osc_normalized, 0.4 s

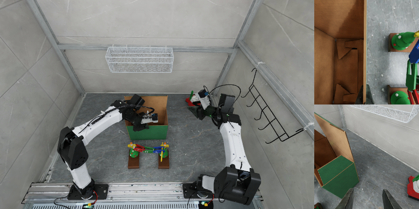R 358 -251 299, 65 65 -38, 71 -71 0, 40. L 296 -3 172, 4 -50 -86, -100 -2 -4, 2. Camera -124 -42 876, 65 -2 -76, -1 -100 2

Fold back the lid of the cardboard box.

[0.000, 0.000, 0.000, 0.000, 0.000, 0.000, 0.15, 0.005, 0.000, 0.000, -0.002, -0.005, 0.007, 1.00]
